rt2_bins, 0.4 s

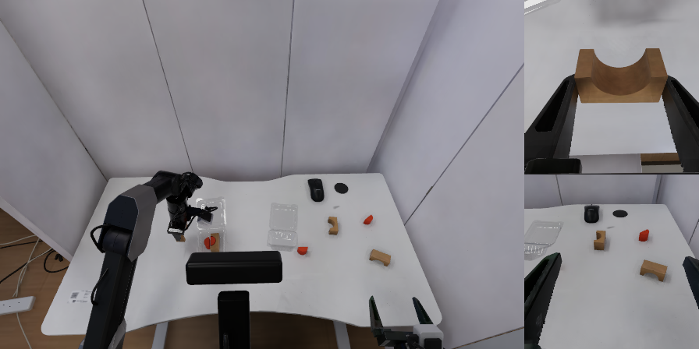R 130 -335 241, 100 -2 -9, -2 -100 -2, 92. L 407 239 87, 1 16 -99, -100 4 0, 59. Camera -46 -36 891, 66 0 -75, 0 -100 0

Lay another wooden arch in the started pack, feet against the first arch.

0 128 128 128 128 128 128 0 122 100 125 128 129 142 110
